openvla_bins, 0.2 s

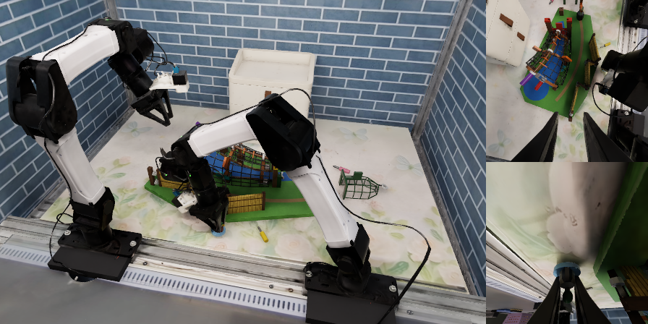R -64 165 881, 23 83 51, 42 -56 72, 19. L -202 -118 889, 49 70 51, -4 61 -79, 37. Camera 704, 0 -79 -62

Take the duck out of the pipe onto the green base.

129 128 128 128 128 128 0 128 128 128 128 128 128 103
